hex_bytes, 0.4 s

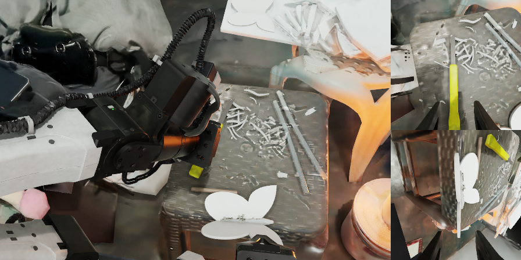R 38 513 118, 6 75 66, 11 -66 74, 40. L -36 514 316, 33 80 50, 89 -8 -45, 40. Camera 582, -8 84 53, 100 10 0

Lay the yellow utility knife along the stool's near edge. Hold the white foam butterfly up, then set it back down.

8067FB80180080780793A800800800800800800936
